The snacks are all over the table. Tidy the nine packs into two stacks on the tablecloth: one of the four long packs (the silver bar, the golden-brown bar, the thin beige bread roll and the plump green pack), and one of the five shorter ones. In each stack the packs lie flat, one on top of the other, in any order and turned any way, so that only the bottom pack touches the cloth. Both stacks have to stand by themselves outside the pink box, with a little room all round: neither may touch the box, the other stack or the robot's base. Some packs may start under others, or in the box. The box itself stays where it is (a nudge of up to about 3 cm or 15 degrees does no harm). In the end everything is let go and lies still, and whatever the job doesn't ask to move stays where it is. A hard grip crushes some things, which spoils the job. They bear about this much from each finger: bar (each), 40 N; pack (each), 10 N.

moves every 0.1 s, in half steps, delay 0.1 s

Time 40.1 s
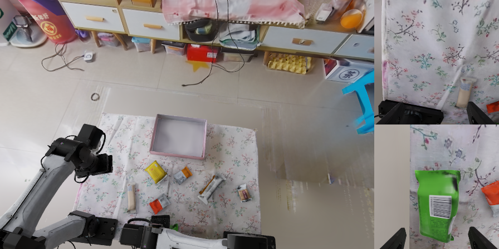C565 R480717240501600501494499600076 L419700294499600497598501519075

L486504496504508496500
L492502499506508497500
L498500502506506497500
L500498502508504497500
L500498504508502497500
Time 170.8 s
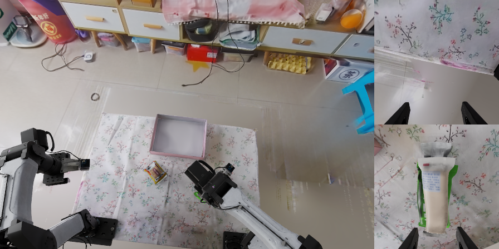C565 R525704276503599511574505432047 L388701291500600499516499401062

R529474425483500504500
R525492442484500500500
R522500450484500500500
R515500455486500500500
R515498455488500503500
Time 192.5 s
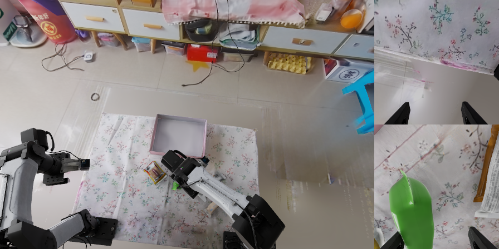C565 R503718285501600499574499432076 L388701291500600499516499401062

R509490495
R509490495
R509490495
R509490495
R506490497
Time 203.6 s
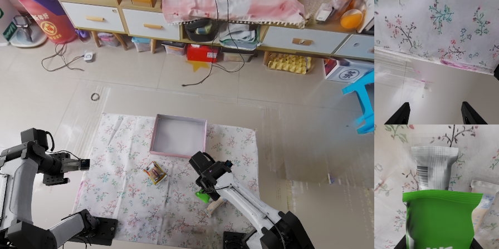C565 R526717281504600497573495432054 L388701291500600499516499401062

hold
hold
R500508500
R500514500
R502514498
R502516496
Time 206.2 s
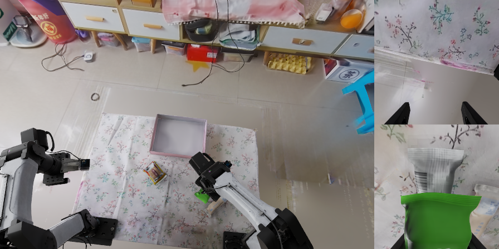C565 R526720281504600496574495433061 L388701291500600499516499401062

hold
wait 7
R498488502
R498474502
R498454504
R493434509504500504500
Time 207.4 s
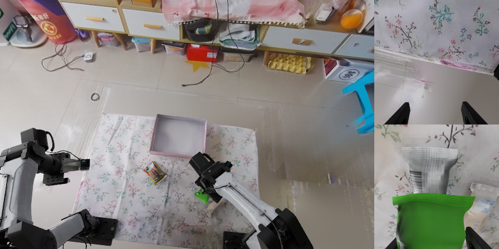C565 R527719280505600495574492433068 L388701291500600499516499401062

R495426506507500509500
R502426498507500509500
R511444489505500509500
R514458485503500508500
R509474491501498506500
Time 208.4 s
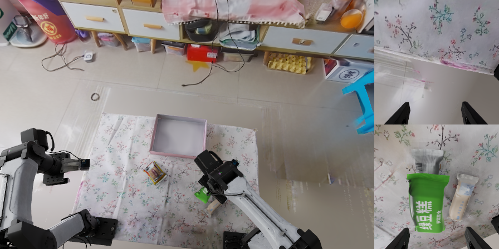C565 R529706279501600499574498432068 L388701291500600499516499401062

R496496502
R498496502
R498496502
R498496502
hold
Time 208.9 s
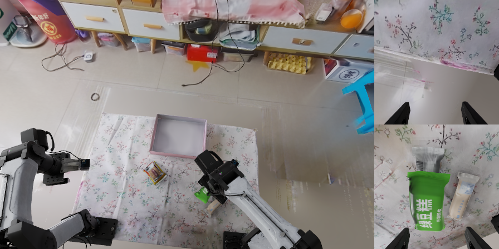C565 R528706279500600499574499433068 L388701291500600499516499401062

hold
hold
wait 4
R508496479506506505477
R519494458509512507477
R529514437513518512488
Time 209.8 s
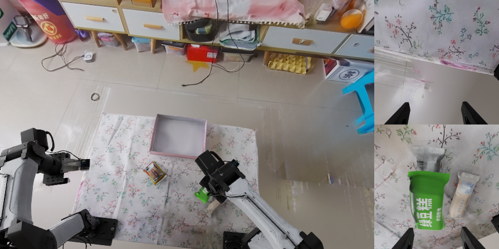C565 R529705278499600501574501432051 L388701291500600499516499401062

R527536435511520511500
R520548448507520509500
R507552473507518507500
R497552492509516507500
R496550500509514507500
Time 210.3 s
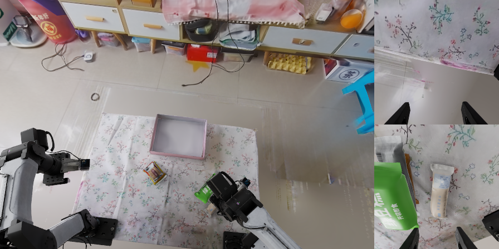C565 R535710266493599507567510426045 L388701291500600499516499401062

R495544506509512507500
R495534508508510505500
R495528509506508503500
R495526508504506502500
R498528504
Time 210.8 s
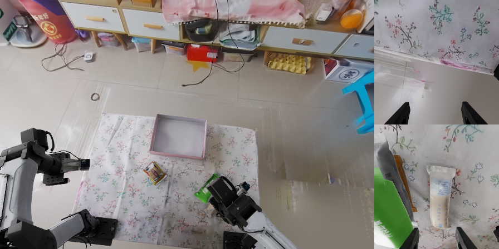C565 R534716266490599511563515424045 L388701291500600499516499401062

R500530502
R502532500
R502526500
R502520500
R502516500
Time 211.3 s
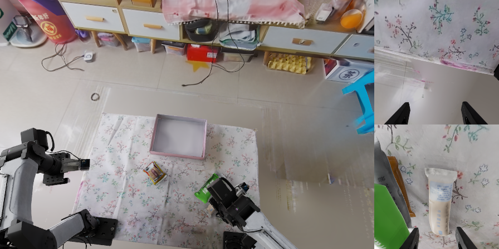C565 R534719266489599512562516423045 L388701291500600499516499401062

R502516500
R504516498
R504516496
R504512496
R502506500
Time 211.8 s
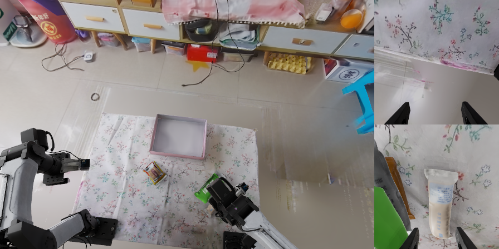C565 R534720266489599512562516423045 L388701291500600499516499401062

hold
hold
hold
hold
R502506500
R500512500
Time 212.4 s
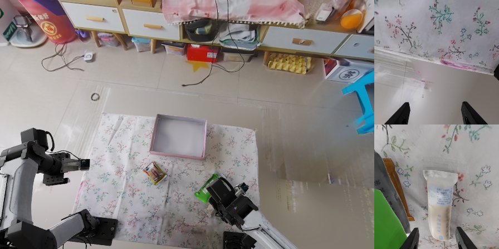C565 R534721266490599512561516422045 L388701291500600499516499401062

R498516500500500498500
R498518502
R498518504
R498514504
R497514506
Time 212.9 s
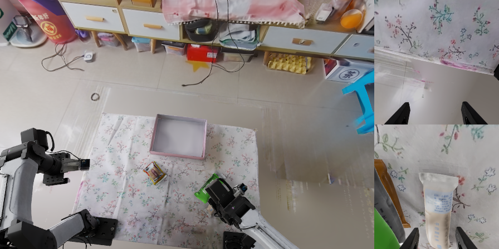C565 R534724266491599512561515422045 L388701291500600499516499401062

R497514506
R498512504
R498512502500500498500
R500510502498500498500
R504508496493500493500
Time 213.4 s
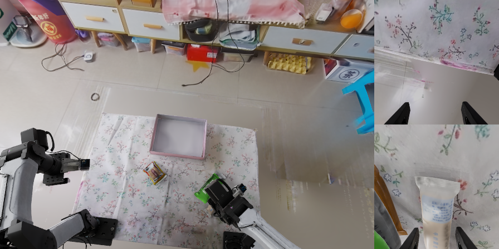C565 R534727266491599511561514422045 L388701291500600499516499401062

R507504493487500488500
R509500489483500486500
R500500500500500500500
R500500500500500500500
hold
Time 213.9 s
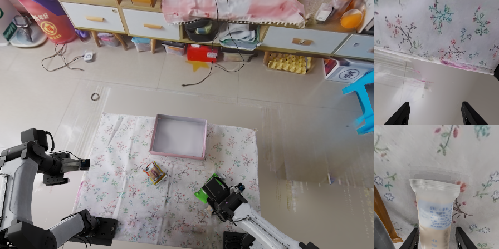C565 R534728266495600507562508422045 L388701291500600499516499401062

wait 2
R502498496
R507494491496500500500
R507494491
R512494487492498495500
R512496483491498493500
R510496485487498492500
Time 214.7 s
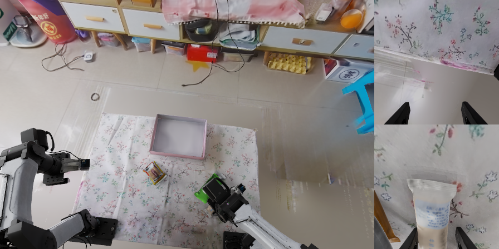C565 R535729265496600506562507422045 L388701291500600499516499401062

R509496489487500490500
R505494492489500493500
R505494492492500495500
R505494492494498497500
R505494494
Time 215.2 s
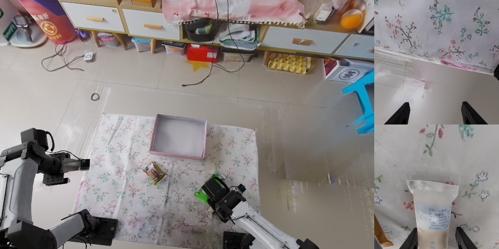C565 R536729264499600502562502422045 L388701291500600499516499401062

R502492496
R500492498
R498494500
R498496500
R498498500
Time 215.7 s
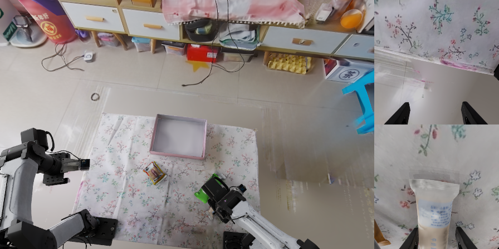C565 R537728263501600500562499422045 L388701291500600499516499401062

hold
R496500502
hold
hold
R498500502500502502486
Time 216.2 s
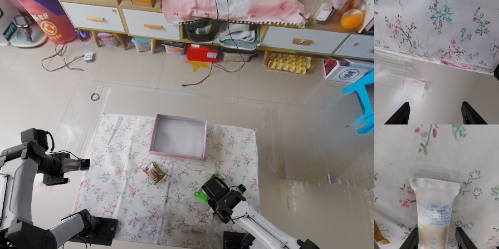C565 R537728263501600499563499422045 L388701291500600499516499401062

R498500502500502502486
R498500502500502500492
hold
hold
hold
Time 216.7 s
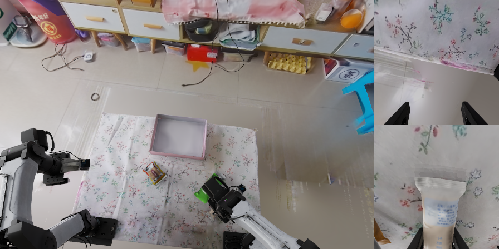C565 R536728263500600499563499422033 L388701291500600499516499401062

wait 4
R502478502
R502456502
R502424500
R507404493
R511396491498496498500
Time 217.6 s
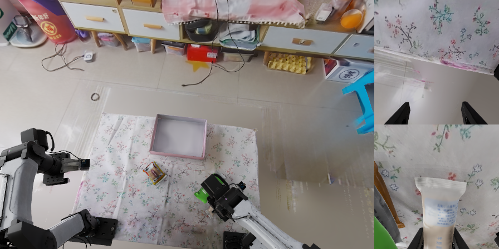C565 R534720266498600501562502422033 L388701291500600499516499401062

R515398488496492496500
R509416509496488496500
R503432530496484496500
R494466552498482498500
R490492555498482498500
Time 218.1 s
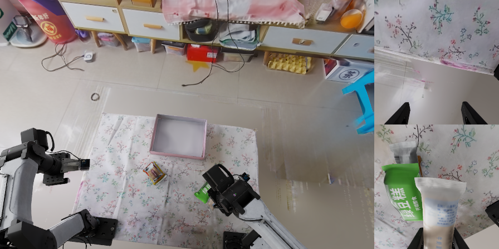C565 R532701272496600505564507424033 L388701291500600499516499401062

R489506547498482498500
R485508545502484502500
R483508542504486504500
R486510537506488505500
R486508531504488504500
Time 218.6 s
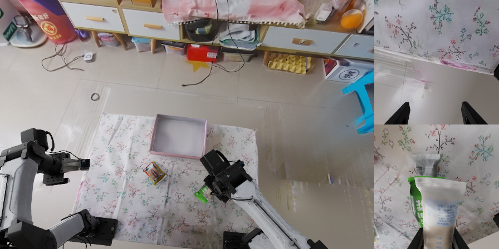C565 R530703281497600503569504428033 L388701291500600499516499401062

R487506527504490504500
R490508521504492504500
R490512515504494504500
R493514511504494504500
R495520508502494502500
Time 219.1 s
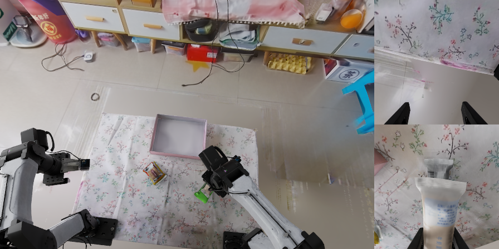C565 R528704285495600505571507430033 L388701291500600499516499401062

R500520504
R502518498
R502514496
R503512494
R505512494
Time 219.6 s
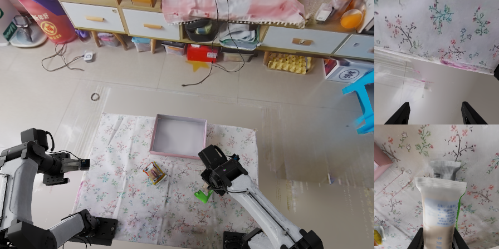C565 R527705286494600506572508431033 L388701291500600499516499401062

R505514494
R505512494
R502506496
hold
hold
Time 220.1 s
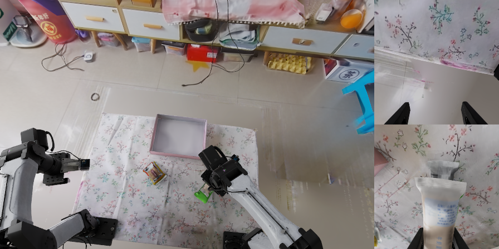C565 R528707285495600505573507432033 L388701291500600499516499401062

hold
R500506498
R500512498
R500514496
R498510498
R498508502
